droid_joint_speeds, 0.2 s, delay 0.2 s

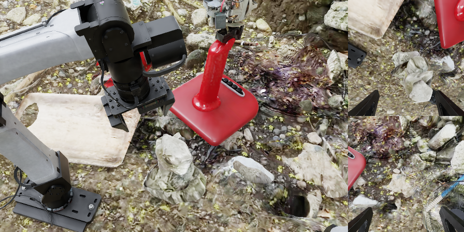R joints -12 76 97 -83 -7 -12, 278 -343 293, 48 2 -88, 1 -100 -1, 95. L joints -57 77 87 -92 -1 -96, 128 111 229, 10 -11 -99, 61 -78 15, 79. Camera -262 -64 779, 59 17 -79, 28 -96 0

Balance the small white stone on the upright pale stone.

[0.00, 0.00, 0.00, 0.00, 0.00, 0.00, 0.00, 0.16, -0.05, -0.03, -0.01, 0.05, 0.16, 0.16]
